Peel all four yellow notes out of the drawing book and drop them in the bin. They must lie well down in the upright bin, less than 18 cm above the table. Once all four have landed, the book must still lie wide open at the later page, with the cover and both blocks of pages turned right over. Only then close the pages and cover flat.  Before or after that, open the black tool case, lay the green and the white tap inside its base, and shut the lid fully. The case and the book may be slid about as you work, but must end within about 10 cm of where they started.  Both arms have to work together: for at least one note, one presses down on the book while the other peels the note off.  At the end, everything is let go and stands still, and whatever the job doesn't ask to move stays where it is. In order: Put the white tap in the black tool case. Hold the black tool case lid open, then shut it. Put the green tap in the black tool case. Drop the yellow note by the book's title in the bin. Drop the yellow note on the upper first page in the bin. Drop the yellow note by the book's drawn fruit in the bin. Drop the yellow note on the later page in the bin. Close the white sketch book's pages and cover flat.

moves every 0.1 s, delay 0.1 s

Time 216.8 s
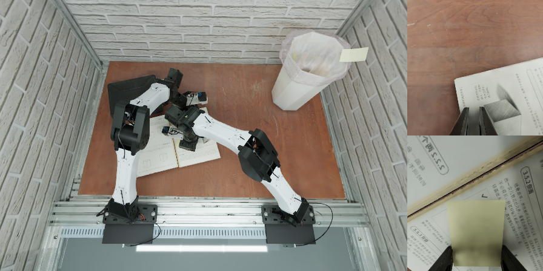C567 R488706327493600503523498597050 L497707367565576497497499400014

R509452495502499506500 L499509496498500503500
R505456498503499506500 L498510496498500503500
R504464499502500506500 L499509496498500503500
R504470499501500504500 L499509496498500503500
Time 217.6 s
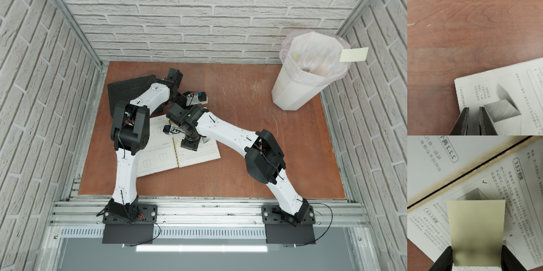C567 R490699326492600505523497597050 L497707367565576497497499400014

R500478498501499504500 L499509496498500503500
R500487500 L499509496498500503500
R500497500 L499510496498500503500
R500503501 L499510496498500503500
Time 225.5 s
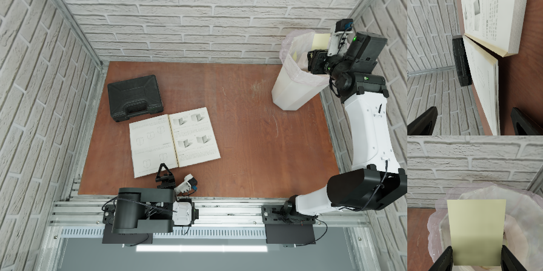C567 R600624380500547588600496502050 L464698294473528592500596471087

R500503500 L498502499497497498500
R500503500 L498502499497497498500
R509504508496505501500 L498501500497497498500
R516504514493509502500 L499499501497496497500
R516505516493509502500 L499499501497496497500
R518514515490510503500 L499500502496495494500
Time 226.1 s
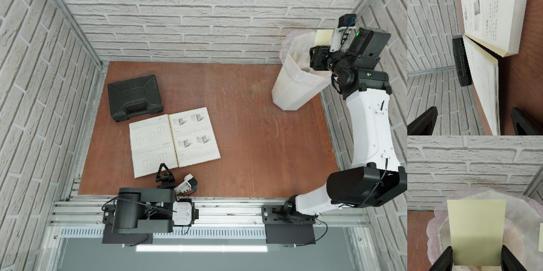C567 R602619384503546589600496499050 L464698294473528592500596471087

R517523511488510504500 L499501503496494491500
R517522512488510504500 L500501503495494489500
R515521510489509504500 L501500502496495489500
R513520507490508503500 L502499502497496489500
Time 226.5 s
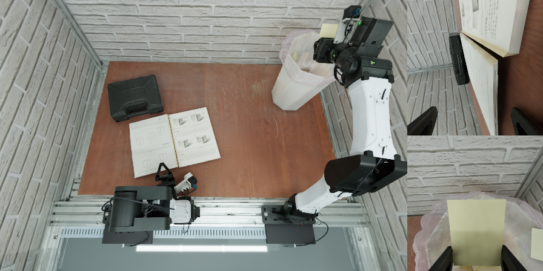C567 R606620387508551586600498492050 L463699295471532590505595468087

R512520506490507503500 L503498502498497491500
R512519506491507503500 L503497502499497492500
R512519507491507503500 L502497501499497492500
R511521506491507503500 L502497501499497492500
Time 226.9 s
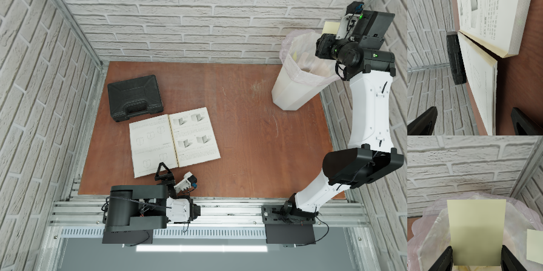C567 R608620389511554584599498488050 L463700295471533590506594467087

R508520504492505502500 L502497501499497492500
R506520502493504502500 L503497501499498494500
R505519502493503502529 L502497501500499497500
R505517502494503502529 L500496501
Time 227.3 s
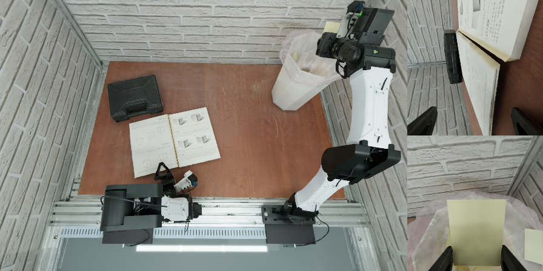C567 R609621390513556582599499485055 L464700295471536588513593466087

R505517503495503502517 L500496501
R504518503495503502500 L500496501
R504516503495502501500 L500497500
R502512502496501501500 L500497500
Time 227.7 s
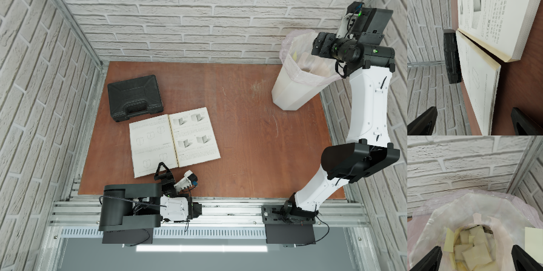C567 R610624391514559580599499483078 L464700295471537588514593466087

R501504500 L500497500
R500497499 L500498500
R500494499
R500495500
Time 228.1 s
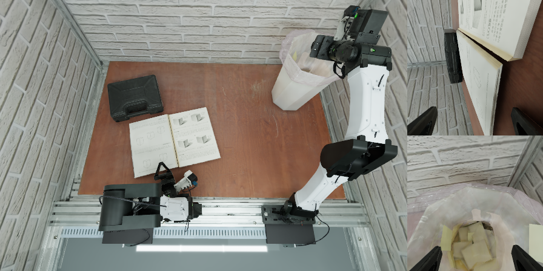C567 R611626391514561578598499483078 L464699295470536588513593466087

R500497500
R499497500
R499498500
R500498500
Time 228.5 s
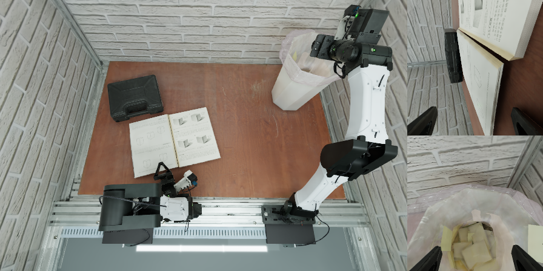C567 R611626391514561578598499483078 L464699295470536588513593466087

R499498500
R499498500
R500498500
R499498500
R499498500
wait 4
R487500492500494499500
R474501484499488498500
R464503476498484498500
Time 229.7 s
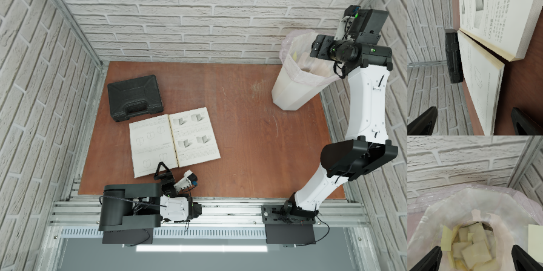C567 R610628389513562577599499484078 L464699295470536589513593467087

R457498474499480497500
R453497475499478497500
R453500476499477497500
R454505476497477497500
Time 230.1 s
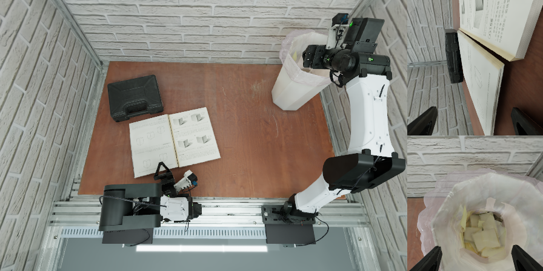C567 R598627381501563578600496503078 L464699295470536589513593467087

R454509475496477497500
R454509474495476497500
R453511470494476498500
R454512468493476498500
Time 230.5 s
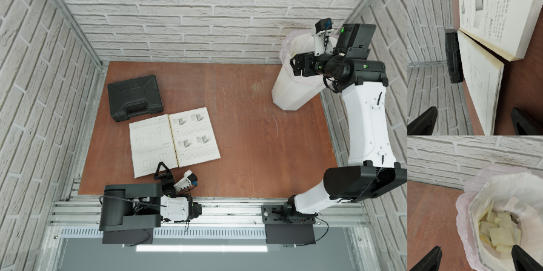C567 R587627376488564576598493521078 L464699295470536589513593467087

R454514467493476498500
R454516467493477497500
R454518466493477497500
R455519466492477497500
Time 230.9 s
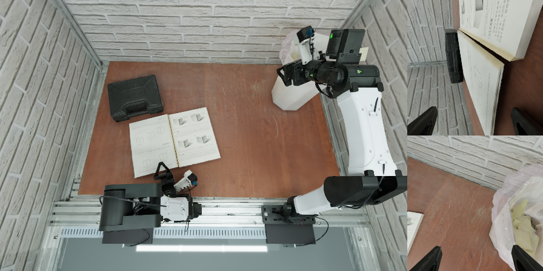C567 R572629367473567569589491544078 L464699295470536589513593467087

R457520466492477498500
R458522466492478498500
R458526465492478498500
R459525465493479498500
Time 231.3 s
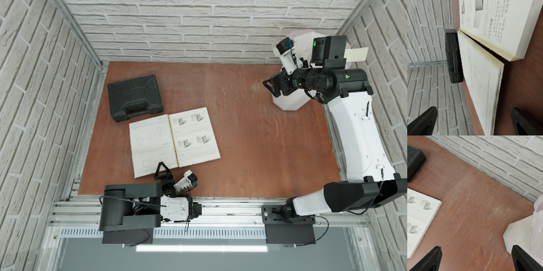C567 R559633360462571559578491562078 L464699295470536589513593467087

R461526466493479498500
R462527467494480498500
R464528468494481498500
R464530469494481498500
